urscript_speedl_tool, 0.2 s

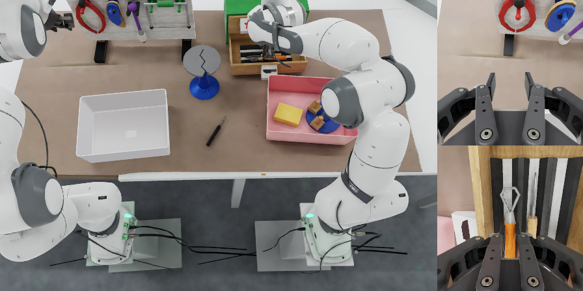R 179 1043 811, 0 100 -6, -5 6 100, 15. L -497 767 717, -4 87 49, 100 0 8, 44. Camera 1110, -1 92 38, 100 1 0

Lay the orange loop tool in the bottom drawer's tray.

speedl(in_tool([-0.001, 0.000, 0.002, 0.00, 0.00, 0.00]), a=5) # right
rq_move(255) # right
speedl(in_tool([0.000, 0.000, 0.000, 0.00, 0.00, 0.00]), a=5) # left
rq_move(128) # left
